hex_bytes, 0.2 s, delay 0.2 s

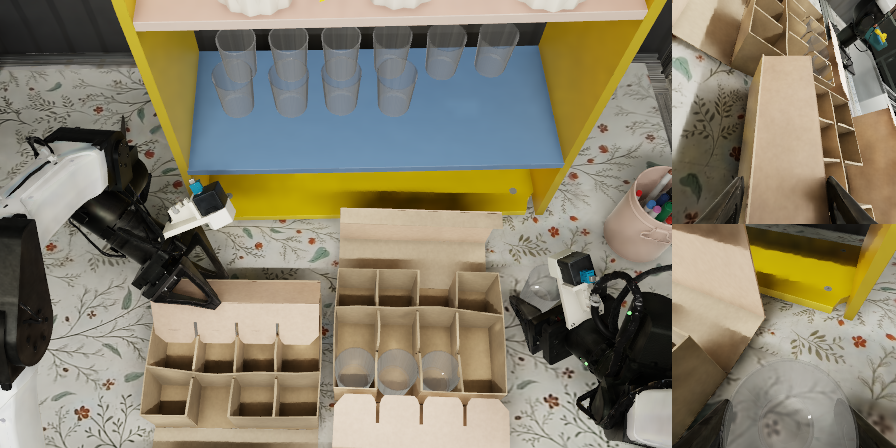R 279 838 325, -37 48 79, 90 0 43, 72. L -156 781 311, 76 52 -39, -1 -59 -80, 58. Camera 869, 0 89 46, 100 0 0

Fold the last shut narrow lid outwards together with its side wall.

8008008008008008003347FD7F87FC7F57F9801645
